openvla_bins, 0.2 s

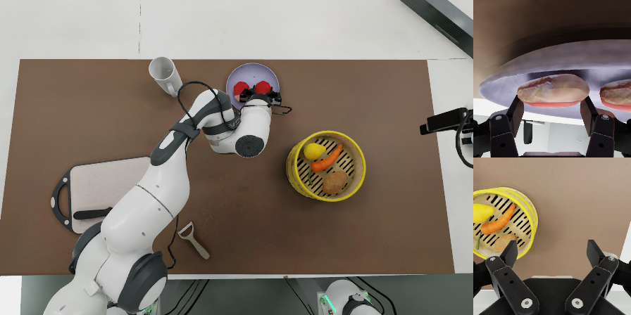R 449 -60 450, 0 13 99, 100 -2 0, 88. L 95 -253 755, 19 -66 73, -98 -15 12, 61. Camera 746, 0 -12 -99

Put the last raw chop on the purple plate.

128 128 128 128 128 128 255 127 127 128 129 127 128 217
